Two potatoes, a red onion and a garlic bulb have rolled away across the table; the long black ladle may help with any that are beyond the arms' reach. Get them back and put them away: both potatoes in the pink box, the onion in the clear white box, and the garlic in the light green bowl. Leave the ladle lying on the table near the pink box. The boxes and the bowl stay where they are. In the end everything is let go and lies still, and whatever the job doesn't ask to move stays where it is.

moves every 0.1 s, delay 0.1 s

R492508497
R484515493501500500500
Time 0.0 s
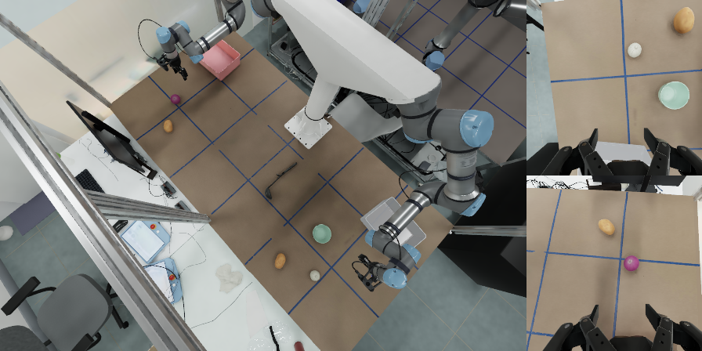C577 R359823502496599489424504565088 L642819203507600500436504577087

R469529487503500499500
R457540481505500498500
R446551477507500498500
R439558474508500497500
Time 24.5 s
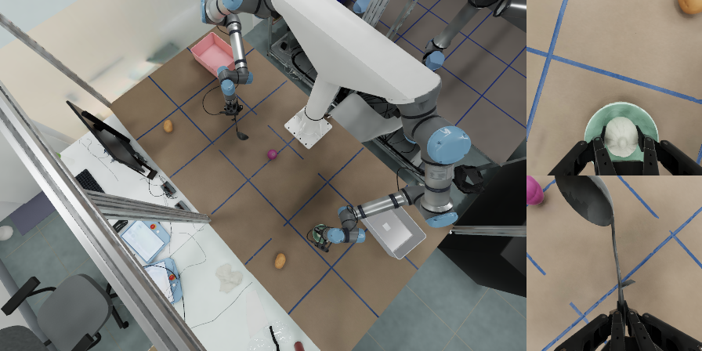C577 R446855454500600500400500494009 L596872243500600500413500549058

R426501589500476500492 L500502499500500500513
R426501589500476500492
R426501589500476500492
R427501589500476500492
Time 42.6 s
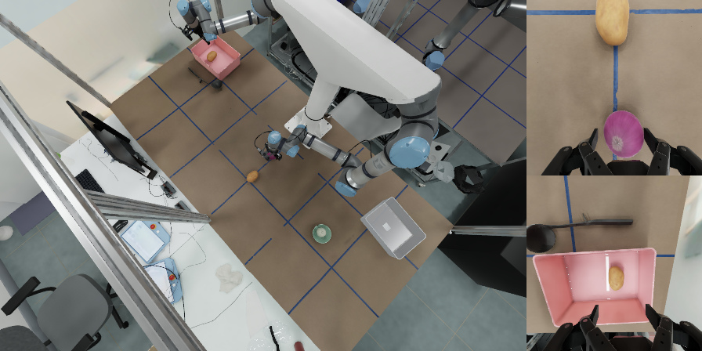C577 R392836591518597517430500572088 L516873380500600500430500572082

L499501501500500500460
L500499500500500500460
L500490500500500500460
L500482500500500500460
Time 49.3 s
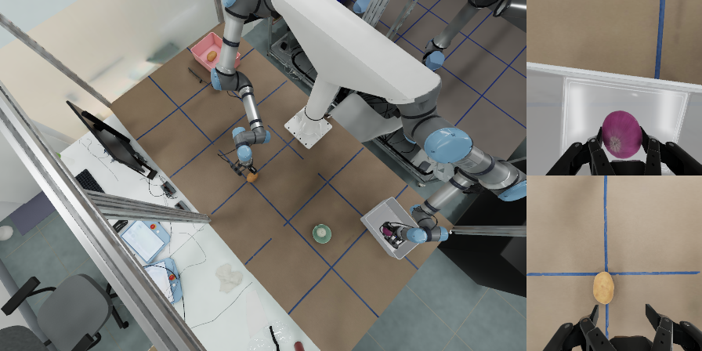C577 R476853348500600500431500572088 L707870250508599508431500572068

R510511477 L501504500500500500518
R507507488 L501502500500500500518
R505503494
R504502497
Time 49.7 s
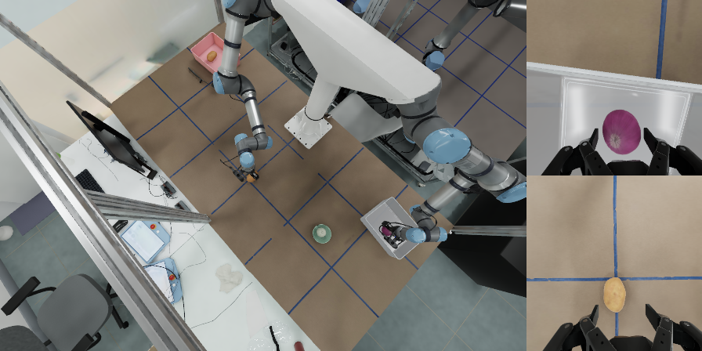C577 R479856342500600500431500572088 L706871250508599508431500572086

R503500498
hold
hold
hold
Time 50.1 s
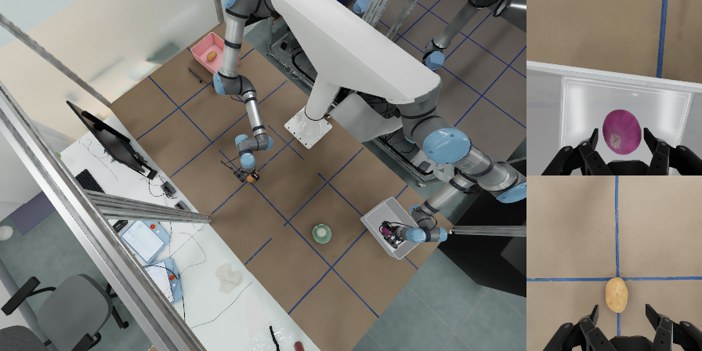C577 R480856341500600500431500572088 L707871250508599508431500572086

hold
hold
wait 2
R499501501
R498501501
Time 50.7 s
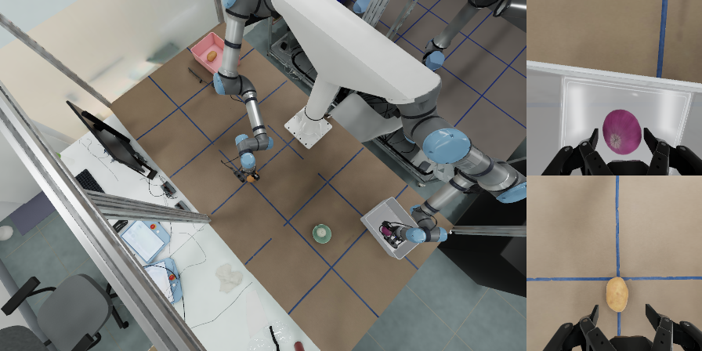C577 R480856341500600500431500572088 L707871250508599508431500572086

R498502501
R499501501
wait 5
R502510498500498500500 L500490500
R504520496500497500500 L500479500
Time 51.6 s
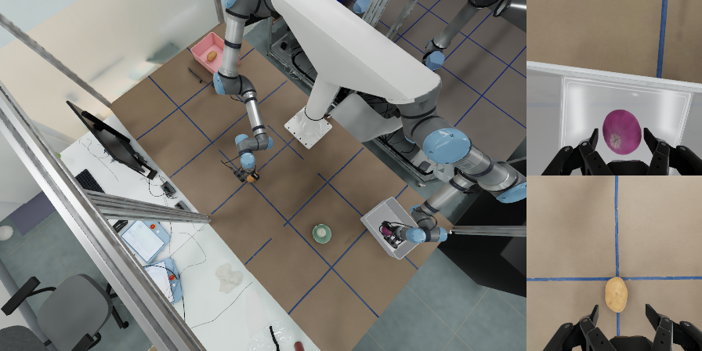C577 R480856341500600500431500572088 L707871250508599508431500572086

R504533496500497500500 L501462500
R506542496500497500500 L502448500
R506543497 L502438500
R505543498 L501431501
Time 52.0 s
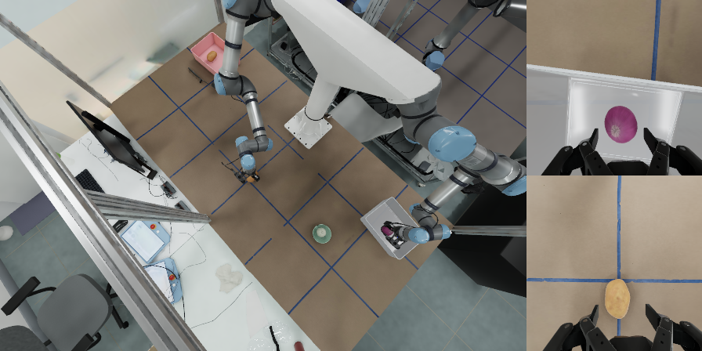C577 R480863340500600500429500571088 L706863250508599508431500572086

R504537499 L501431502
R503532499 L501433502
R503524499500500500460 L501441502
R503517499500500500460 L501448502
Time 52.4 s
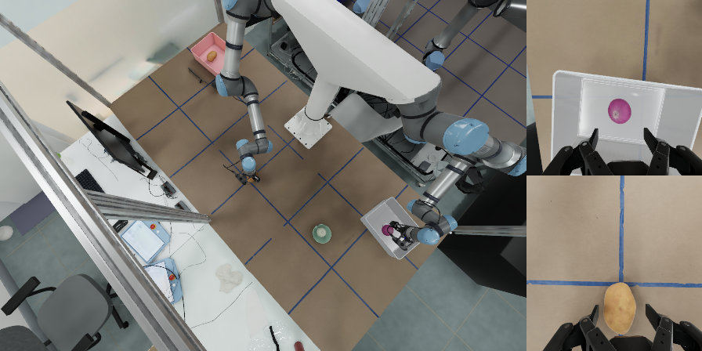C577 R480872340500600500429500570088 L707847249509599508431500572086

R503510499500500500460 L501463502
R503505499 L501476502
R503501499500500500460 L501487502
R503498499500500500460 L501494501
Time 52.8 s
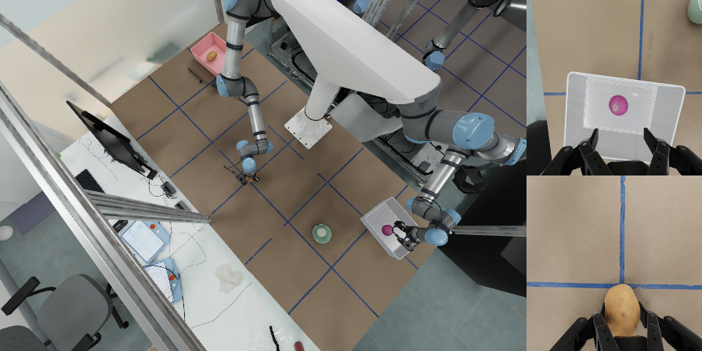C577 R480875340500600500429500570061 L707837250508599508431500572086

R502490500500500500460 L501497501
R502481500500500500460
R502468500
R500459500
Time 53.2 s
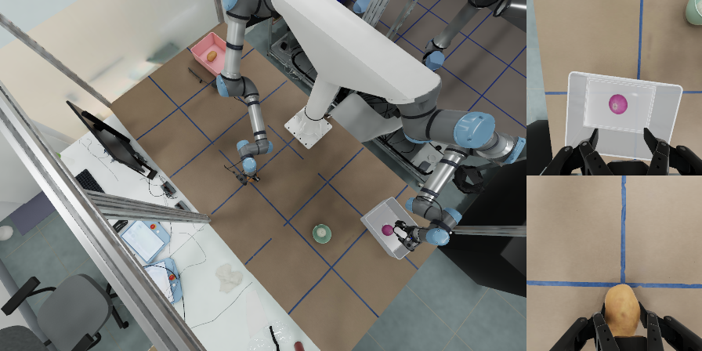C577 R481873340500600500429500570060 L707836250508599508431500572086

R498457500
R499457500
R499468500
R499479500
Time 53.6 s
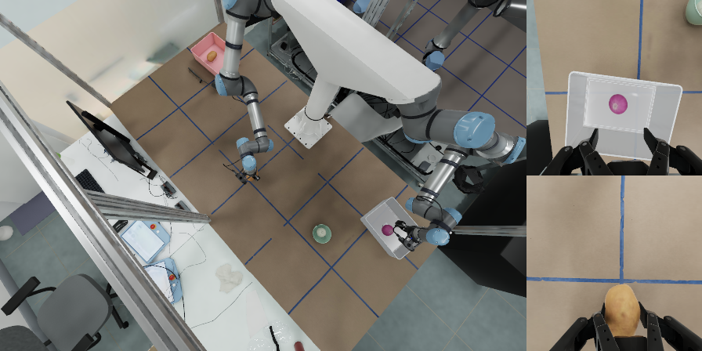C577 R481863340500600500429500570060 L707836250508599508431500572086

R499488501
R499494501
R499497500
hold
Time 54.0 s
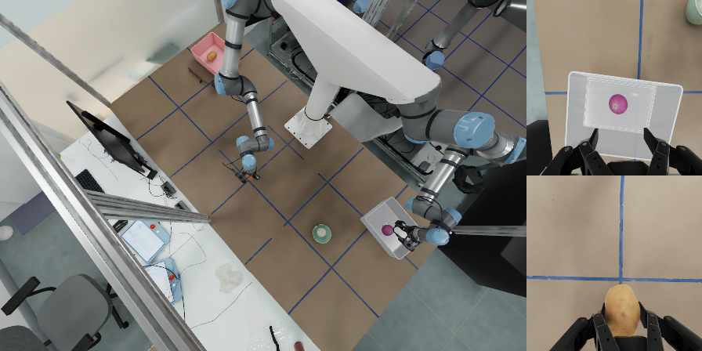C577 R481860340500600500429500570060 L707836250508599508431500572086

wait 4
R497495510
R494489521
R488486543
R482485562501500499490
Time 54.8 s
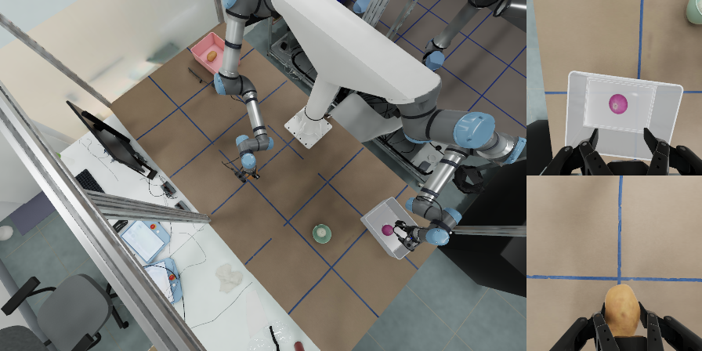C577 R481859341500600500429500570060 L707836250508599508431500572086

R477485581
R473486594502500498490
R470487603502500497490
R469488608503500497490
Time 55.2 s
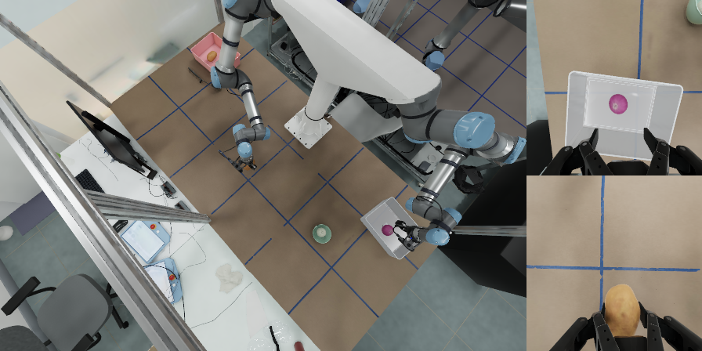C577 R475855359501600501429500570060 L707836250508599508431500572086

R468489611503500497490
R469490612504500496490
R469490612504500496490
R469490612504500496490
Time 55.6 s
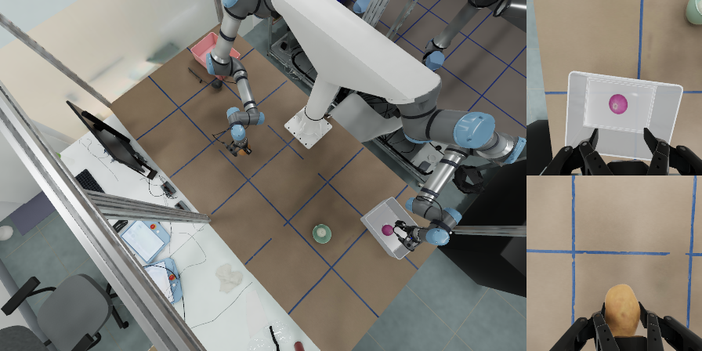C577 R467852385503600503429500570060 L707836250508599508431500572086

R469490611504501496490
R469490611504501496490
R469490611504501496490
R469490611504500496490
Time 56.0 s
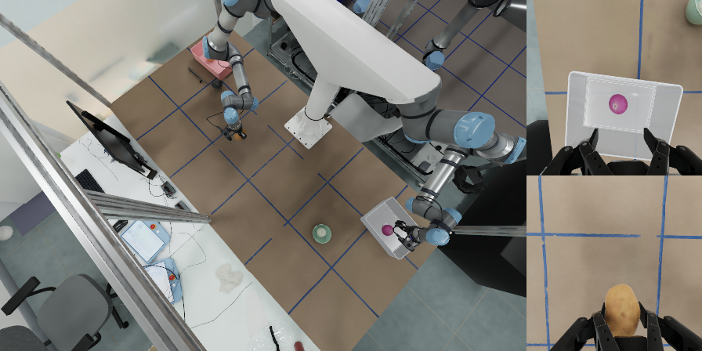C577 R459850412507600507429500571060 L707836250508599508431500572086

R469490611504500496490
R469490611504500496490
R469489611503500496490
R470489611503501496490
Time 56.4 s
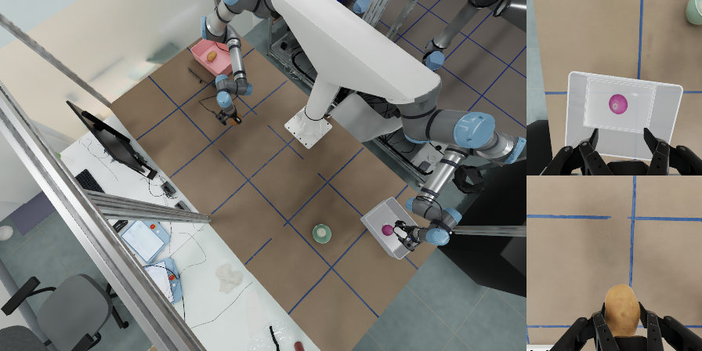C577 R452848436509599510429500571060 L707836250508599508431500572086

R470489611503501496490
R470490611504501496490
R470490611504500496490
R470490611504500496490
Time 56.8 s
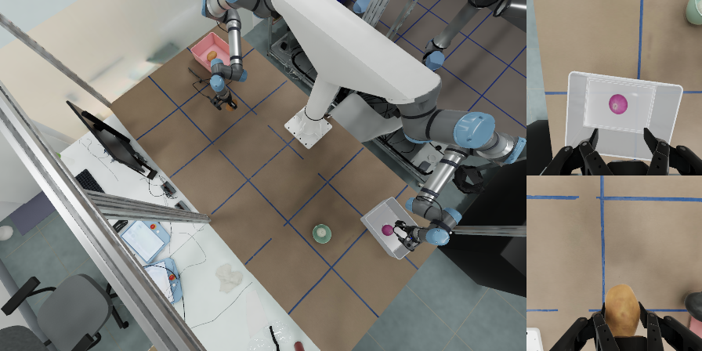C577 R444846462513598512430500571060 L707836250508599508431500572086

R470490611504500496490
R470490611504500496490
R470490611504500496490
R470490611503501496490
